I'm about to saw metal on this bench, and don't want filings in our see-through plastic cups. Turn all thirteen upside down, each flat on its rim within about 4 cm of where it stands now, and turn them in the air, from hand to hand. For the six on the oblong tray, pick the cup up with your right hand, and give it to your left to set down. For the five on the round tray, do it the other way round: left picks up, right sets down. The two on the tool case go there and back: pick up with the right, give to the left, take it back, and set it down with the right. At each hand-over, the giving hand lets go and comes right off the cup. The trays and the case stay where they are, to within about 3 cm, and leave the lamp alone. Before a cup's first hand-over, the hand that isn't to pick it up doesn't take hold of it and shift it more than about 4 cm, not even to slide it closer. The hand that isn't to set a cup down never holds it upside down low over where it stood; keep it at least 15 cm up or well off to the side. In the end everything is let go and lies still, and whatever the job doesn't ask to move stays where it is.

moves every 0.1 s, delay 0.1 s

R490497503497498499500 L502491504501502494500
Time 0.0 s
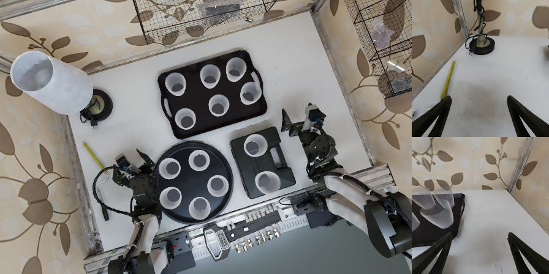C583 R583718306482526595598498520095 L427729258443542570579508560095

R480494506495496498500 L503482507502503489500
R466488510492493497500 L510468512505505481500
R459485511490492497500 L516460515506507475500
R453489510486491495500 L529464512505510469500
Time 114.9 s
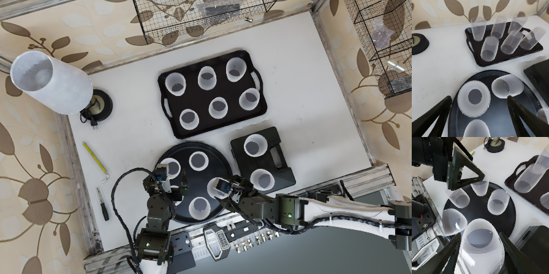C583 R511711233429566525540509591064 L470711247505560580600494498095

R498497505503502500490 L494516493495498504500
R498498505502502500490 L495514493496498503500
R499499503 L497511495496499502500
L498508496497500501500
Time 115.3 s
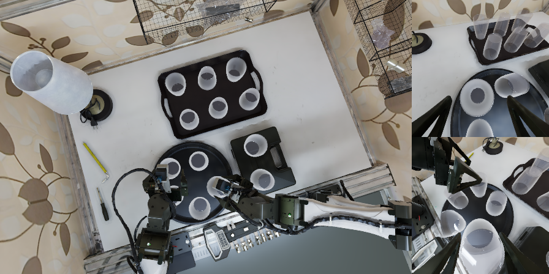C583 R511710234430566527541507591064 L468715246502562578600497500095

L499503498
L500502498
L500502499
hold
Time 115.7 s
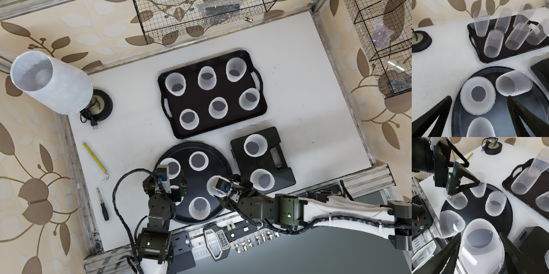C583 R511710234430566528542506591064 L468715245502563578600498500095

hold
hold
R498509500500500497490 L499505504496500500500
R496518500501500494490 L497511507493500501500
R494530501502500490490 L496516512490500501500
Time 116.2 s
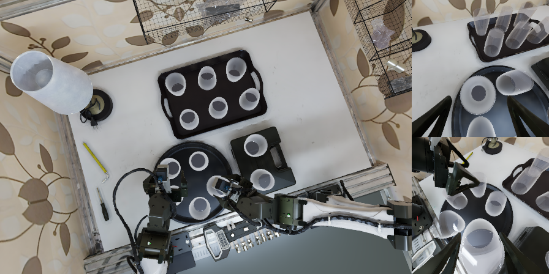C583 R510712234431567528542505591064 L468718245501566575600499500095

R494537501502500488490 L497515516489500501500
R493537500502500488490 L499510517492500501500
R493534499502500489490 L501506517495500500500
R494525499502499491490 L500503514
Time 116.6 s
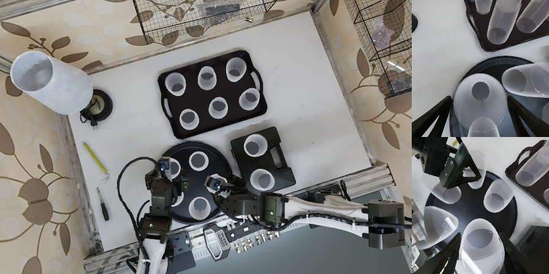C583 R508725235442576529543498590064 L467727247500578563600501500095

R496518499502499493490 L500500513500500500500
R499511500502499496490 L500495512
R500508499502500497490 L500492512504499499500
R502505499501500498514 L500490512505499499460
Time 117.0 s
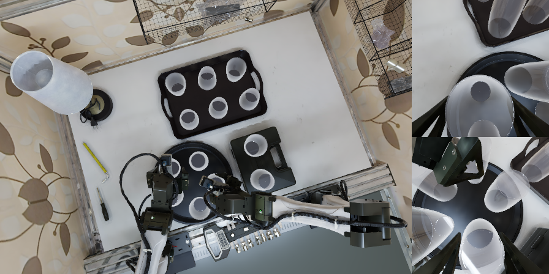C583 R507730235446579530542495590064 L467730248499580560600501499095

R501504498501499498513 L500490511504499499460
R502503499501499499512 L500490510504499499460
R502503499 L500490509504499499460
R503504498 L500490509504499499460
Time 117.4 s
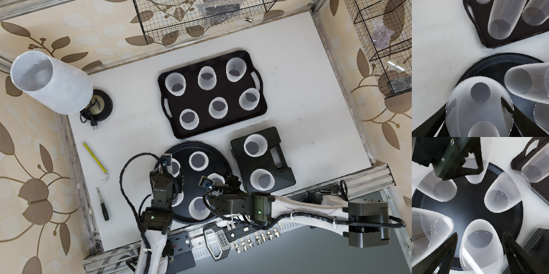C583 R507730235446578530542494591076 L467730248499580560600501499074

R503504498 L500491509504499499460
R504498498 L500487508504499499490
R505492498 L500484506505500499490
R508481497 L500477503507500499490
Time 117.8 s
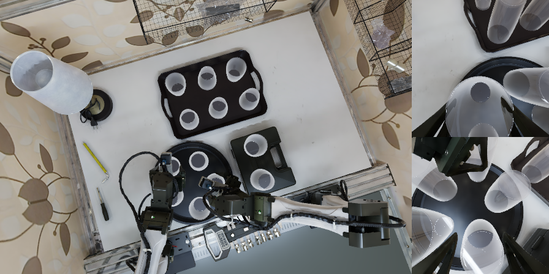C583 R507730235446579530542493591076 L468727251500578563600501499074

R509470496 L499470501508500499490
R508458498496502505500 L500459500511500499490
R508455501491505509500 L500453500512500498490
R510458507485507513518 L502455500511499492490
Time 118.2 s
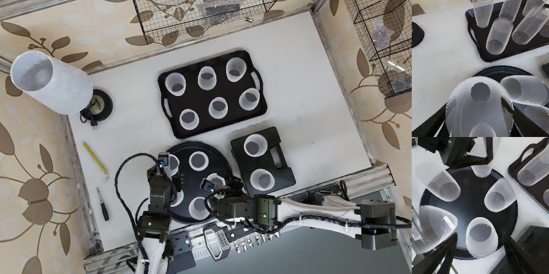C583 R508720234443577530542496591076 L468716252501569572600500500074

R509461511480509516518 L505459500508498485490
R508462517475511520510 L510464502506498476490
R507464516472510523500 L516467503504498469490
R506467516469510526500 L523468504504499461490
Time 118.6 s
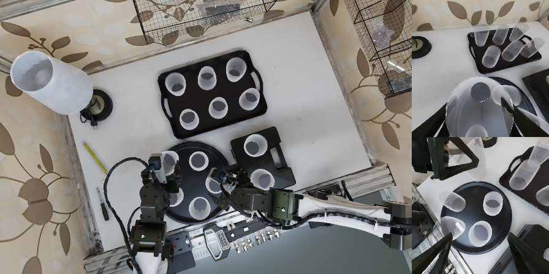C583 R510706240432570523550521584094 L469703254509561579598482502074

R503466516467510529500 L528467506504499456490
R500464516466510532500 L531466507504499453490
R498461517466510534500 L533462510505499451490
R498459518466509536500 L533460512506499449490
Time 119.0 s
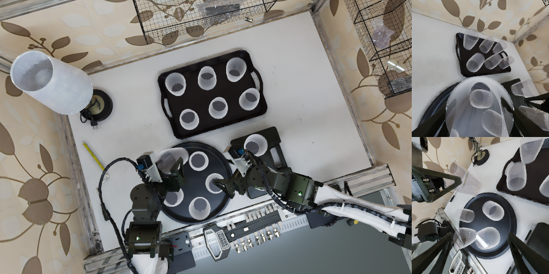C583 R512698249418555517552557563094 L476696257530551581583444505074

R498457519467509537500 L532462513505499448490
R499457520469509536500 L531468511504500449490
R500456520470508536500 L530474509502500450490
R501457520473507534500 L528474508503500452490
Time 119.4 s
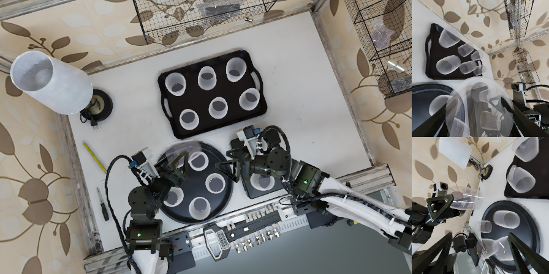C583 R511690258407533517537587534094 L483687262545529585547412506074

R502460520475507533500 L527472507504501455490
R502466516479505528500 L522472506505501461490
R502473514482504524500 L518473504505500466490
R503480508489502517500 L511479501505500477490
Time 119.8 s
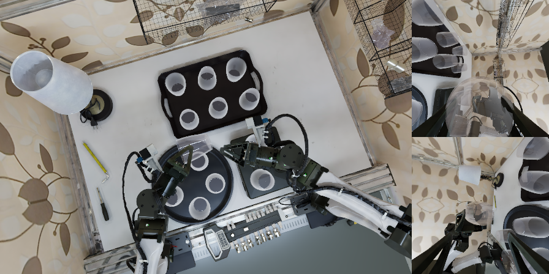C583 R511681264403512521515598510094 L491681265553510585510401505074

R503485503494500511500 L505485499504499485490
R503491500497499507500 L501491498503499492490
R503495499498499504500 L501497497502499496490
R504498499499499503500 L502502496
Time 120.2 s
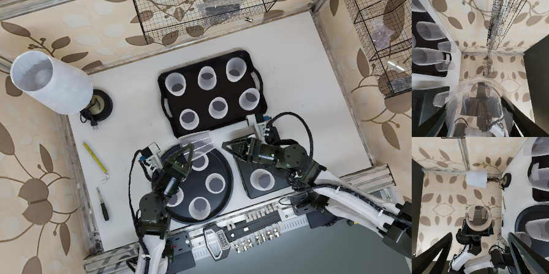C583 R511677266403505522507600505094 L492677265552500585498400502074

R504500499 L502504496
R503500499 L501504497
R502498499
R501498499 L500498499
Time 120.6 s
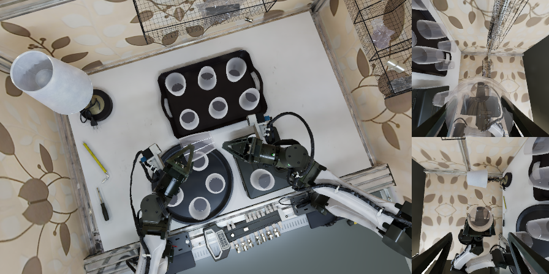C583 R512677265402504521505600504094 L492678265552500585497400502074

hold
hold
hold
hold
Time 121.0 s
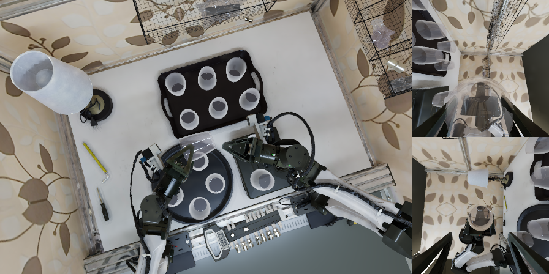C583 R512677265402504521505600505094 L492678265552500585497400502074

hold
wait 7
R486500504
R473500508
R462499511
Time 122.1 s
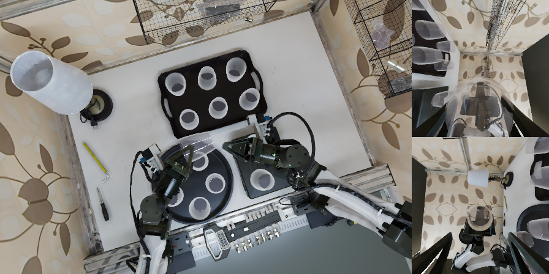C583 R510678266402505521506600504094 L492677264552499585497400501074

R458495511
R467491508
R475489506502500503500
R484491504502500502500
